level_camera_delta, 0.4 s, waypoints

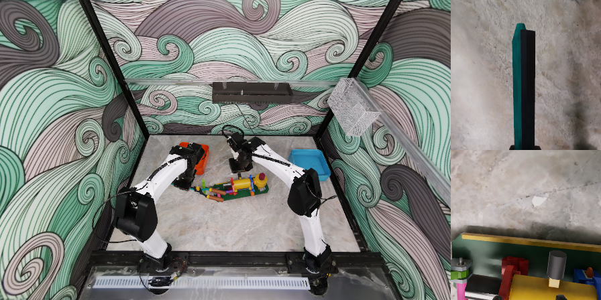R 60 756 510, -17 96 21, 96 12 27, 37. L -181 745 416, -23 97 7, 26 -1 97, 12. Camera 887, 0 76 65, 100 -1 0

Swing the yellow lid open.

R519517499503510488501 L500500500500500500488
